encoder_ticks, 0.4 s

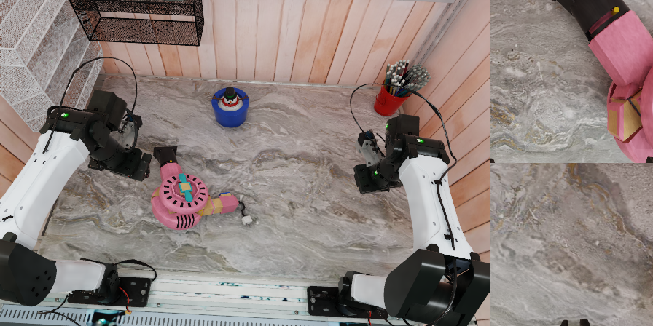R joints -9 78 69 -69 -5 -21, 266 -336 155, 21 5 -98, 21 -98 0, 7. L joints -8 79 76 -75 1 4, 265 262 184, 19 -4 -98, -22 -98 -1, 88. Camera -91 -30 853, 50 1 -86, 4 -100 2
1941,2940,2831,1264,1996,1810,7,1955,2949,2915,1191,2057,2092,88

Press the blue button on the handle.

1941,2940,2831,1264,1996,1810,7,1960,2951,2919,1196,2058,2096,88
